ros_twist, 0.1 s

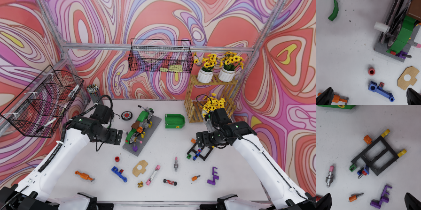R 267 -245 198, 37 4 -93, 10 -99 0, 93. L 275 238 196, 36 -3 -93, -10 -100 0, 93. Camera -90 15 818, 70 -1 -72, 0 -100 2

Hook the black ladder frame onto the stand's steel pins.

right_twist: {linear: {x: -0.039, y: 0.040, z: -0.049}, angular: {x: -0.09, y: -0.33, z: -0.38}}
right_gripper: {position: 0.052}
left_twist: {linear: {x: 0.000, y: 0.000, z: 0.000}, angular: {x: 0.00, y: 0.00, z: 0.00}}
left_gripper: {position: 0.093}
